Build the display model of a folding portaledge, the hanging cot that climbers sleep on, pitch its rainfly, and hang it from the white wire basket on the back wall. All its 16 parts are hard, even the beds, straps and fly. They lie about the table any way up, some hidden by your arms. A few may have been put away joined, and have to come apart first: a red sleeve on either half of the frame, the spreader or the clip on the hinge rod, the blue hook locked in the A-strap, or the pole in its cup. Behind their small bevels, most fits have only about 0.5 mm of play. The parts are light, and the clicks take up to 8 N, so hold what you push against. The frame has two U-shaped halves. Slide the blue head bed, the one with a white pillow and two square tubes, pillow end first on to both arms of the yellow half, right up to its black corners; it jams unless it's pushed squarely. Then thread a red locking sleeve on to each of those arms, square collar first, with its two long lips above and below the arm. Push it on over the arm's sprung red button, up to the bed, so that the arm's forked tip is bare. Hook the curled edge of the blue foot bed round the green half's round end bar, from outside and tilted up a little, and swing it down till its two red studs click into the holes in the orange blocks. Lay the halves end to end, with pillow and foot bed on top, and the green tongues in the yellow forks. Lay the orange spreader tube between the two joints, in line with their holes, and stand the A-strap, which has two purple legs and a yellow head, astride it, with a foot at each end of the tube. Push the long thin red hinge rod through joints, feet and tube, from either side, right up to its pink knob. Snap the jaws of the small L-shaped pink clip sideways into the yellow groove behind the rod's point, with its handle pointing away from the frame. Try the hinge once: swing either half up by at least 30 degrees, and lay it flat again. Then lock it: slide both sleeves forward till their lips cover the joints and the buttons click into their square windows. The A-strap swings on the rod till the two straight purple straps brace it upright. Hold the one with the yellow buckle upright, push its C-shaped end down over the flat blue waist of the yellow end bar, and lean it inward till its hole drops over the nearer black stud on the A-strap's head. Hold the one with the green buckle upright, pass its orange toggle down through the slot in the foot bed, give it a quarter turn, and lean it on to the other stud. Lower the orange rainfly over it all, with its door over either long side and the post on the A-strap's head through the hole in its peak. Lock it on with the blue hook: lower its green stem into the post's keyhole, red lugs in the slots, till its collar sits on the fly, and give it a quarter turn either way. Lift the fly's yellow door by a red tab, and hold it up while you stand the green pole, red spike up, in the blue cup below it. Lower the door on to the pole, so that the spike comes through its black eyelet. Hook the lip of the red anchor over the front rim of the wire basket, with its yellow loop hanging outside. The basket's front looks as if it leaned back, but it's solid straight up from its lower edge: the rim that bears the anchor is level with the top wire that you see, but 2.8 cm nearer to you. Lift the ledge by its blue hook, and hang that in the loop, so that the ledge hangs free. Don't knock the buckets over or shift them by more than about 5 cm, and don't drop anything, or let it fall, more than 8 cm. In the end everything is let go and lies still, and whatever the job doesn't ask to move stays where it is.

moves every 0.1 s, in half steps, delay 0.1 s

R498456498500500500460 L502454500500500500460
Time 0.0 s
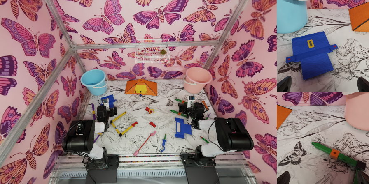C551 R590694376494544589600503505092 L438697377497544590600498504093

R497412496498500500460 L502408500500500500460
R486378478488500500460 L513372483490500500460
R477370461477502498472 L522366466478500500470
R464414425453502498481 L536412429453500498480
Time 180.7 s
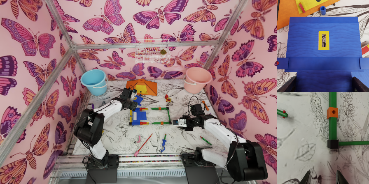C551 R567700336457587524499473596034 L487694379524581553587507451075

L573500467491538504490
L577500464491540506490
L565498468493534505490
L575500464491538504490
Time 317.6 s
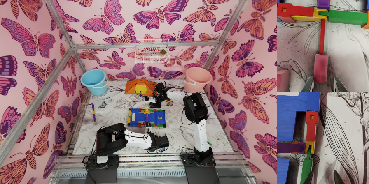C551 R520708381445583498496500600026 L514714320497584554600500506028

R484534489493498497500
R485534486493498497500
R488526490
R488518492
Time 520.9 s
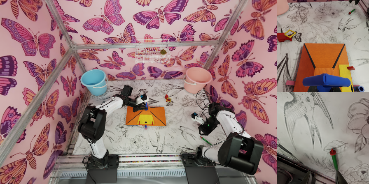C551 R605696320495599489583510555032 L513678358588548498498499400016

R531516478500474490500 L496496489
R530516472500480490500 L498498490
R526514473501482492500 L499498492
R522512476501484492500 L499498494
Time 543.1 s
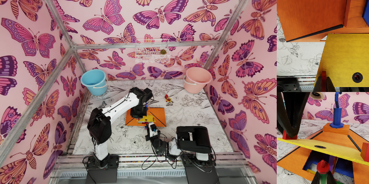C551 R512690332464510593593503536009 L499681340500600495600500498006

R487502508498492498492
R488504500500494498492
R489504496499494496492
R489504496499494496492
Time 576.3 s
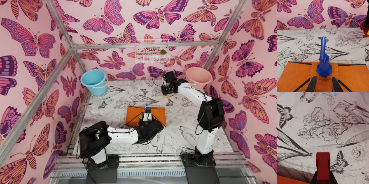C551 R551676398493584553598496519012 L512674350501524597600499499020

R456348524567518512490
R458348524565518513490
R457342530565520513490
R455338530566520515490
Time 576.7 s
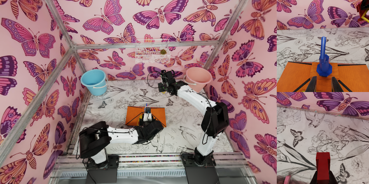C551 R543661400494568573599494514012 L512674350501524597600499499020

R453326533568520516490
R470348528556516516490
R471344530558516516490
R468346528558516516490
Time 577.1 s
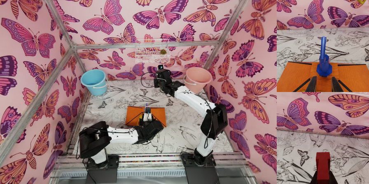C551 R536647403496550586599493509012 L512674350501524597600499499020

R456334528562516515490
R446332528564514515490
R448338528564516515490
R471378517547514512490
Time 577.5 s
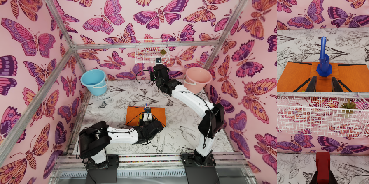C551 R529629406498528596600496503012 L512674350501524597600499499020

R489412508534512510490
R504440499522510510490
R504450497518508509490
R501456496516506509490
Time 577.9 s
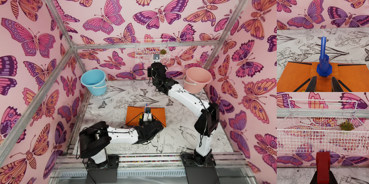C551 R526622408501517599600497499012 L512674350501524597600499499020

R499458496514504510490
R497462494512502510490
R497470494509500506490
R497482496505500505490
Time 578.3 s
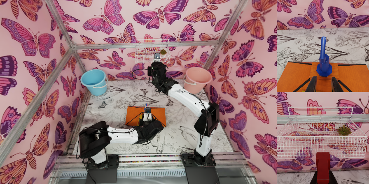C551 R526618408503512599600499497012 L512674350501524597600499499020

R500492498
R502496498
hold
hold
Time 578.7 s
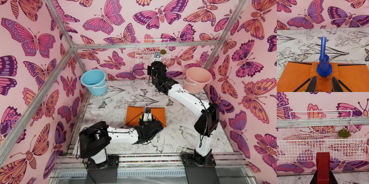C551 R526616408503511599600501497012 L512674350501524597600499499020

hold
R505500517
R509500537
R508502554500498500490
R505520564
R503538552493498493490
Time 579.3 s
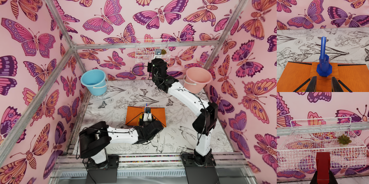C551 R526612411503507600600504496012 L512674350501524597600499499020

R498538547493496493490
R497532539493494493490
R497522539495494493490
R502524534495496493490
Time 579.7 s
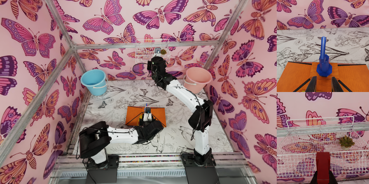C551 R526613418503507600600504497012 L512674350501524597600499499020

R502528532495496493490
R499532531493496493490
R499532527493496493490
R501530526493496493490
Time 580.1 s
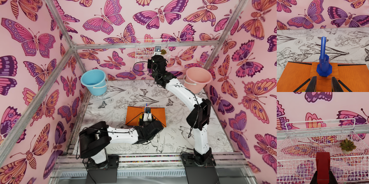C551 R527613421503506600600505497012 L512674350501524597600499499020

R500532524493498493490
R501530526493498493490
R501532526493498493490
R502534522490498492490
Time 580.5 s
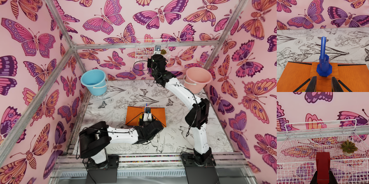C551 R526613423502505600600505497012 L512674350501524597600499499020

R503532518490498492490
R501530516492498491490
R500530514493496493490
R500532514493496493490
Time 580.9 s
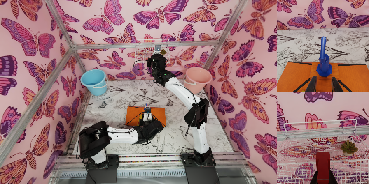C551 R527613423503506600600504497012 L512674350501524597600499499020

R500530512493498495490
R499524508495498495490
R499518506
R501516506
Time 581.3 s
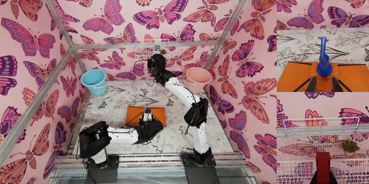C551 R527615424501508600600502499012 L512674350501524597600499499020

R501514506
R501514504
R503514504
R503512504
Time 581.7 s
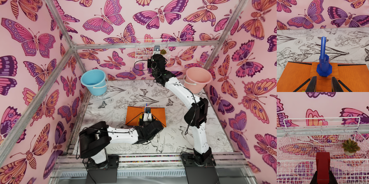C551 R526616425501508600600501499012 L512674350501524597600499499020

R503504504
R504494501
R504494501
R504494501
R504494501
R504494501
R502494502
R500500500
R498506498
R497512496
R497516496
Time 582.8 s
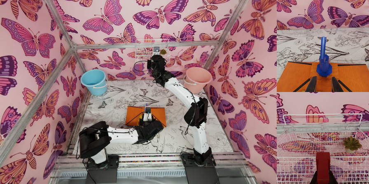C551 R526618425500509600600501500012 L512674350501524597600499499020

R499514496
R503514495502500502490
R503518495504500501490
R503520495504500499490
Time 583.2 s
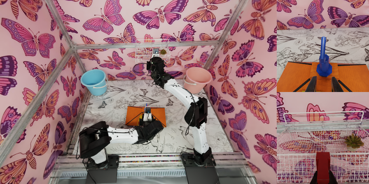C551 R525620425500507600600502500012 L512674350501524597600499499020

R503518495506500497490
R503518495506500497490
R504512491
R506506489504502497490
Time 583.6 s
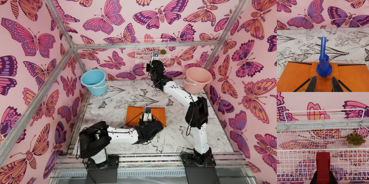C551 R525623425500503600600503500012 L512674350501524597600499499020

R506500489
R506498489
R508496490
R508496490
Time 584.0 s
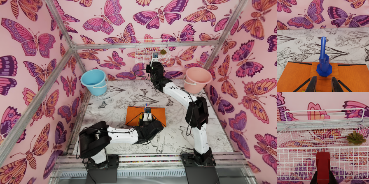C551 R525624424500501600600503500012 L512674350501524597600499499020

R506496491
R508496490
R508496490
R506496491
R506496491
R506496491
R508498486
R507498484
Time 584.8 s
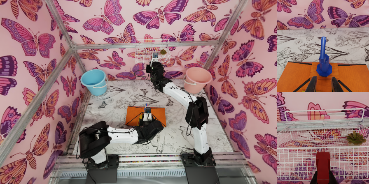C551 R525624424500501600600502500012 L512674350501524597600499499020

R505498483
R505498481
R505498481495502497490
R505498481493502497490
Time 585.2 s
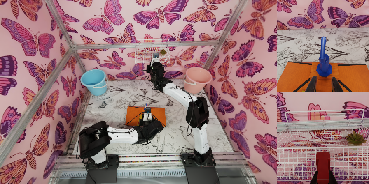C551 R525624424499500600600503501012 L512674350501524597600499499020

R505500481493504497490
R505498481493504497490
R505498481493504497490
R505498481493504497490
R505498481493504497490
R505498481493504497490
R505498481493504497490
R505498481493504497490
R505498481493504497490
R505498481493504497490
R505498483493504497490
R503498485496502499490
R506500491
R507500495
R506500497498502498490
R506500499
R506498499498500500490
R504500501
R504500501
R504498501
R504500501
R504500501
R504498501
R504500501
R504498501
R504498501
R504500501
hold
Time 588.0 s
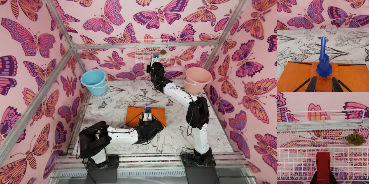C551 R525624424499500600600503501012 L512674350501524597600499499020

hold
hold
hold
hold
